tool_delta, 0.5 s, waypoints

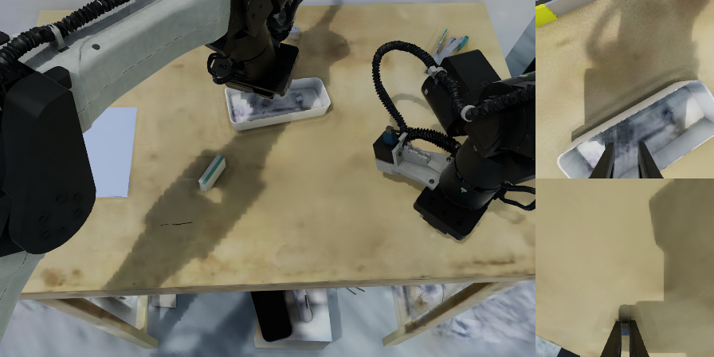R 228 542 218, 2 100 -1, 66 0 75, 7. L 1 517 413, 17 95 26, 92 -7 -38, 20. Camera 555, 1 89 45, 100 -1 0

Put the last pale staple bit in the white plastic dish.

R580515412483534498493 L415477427502488508501
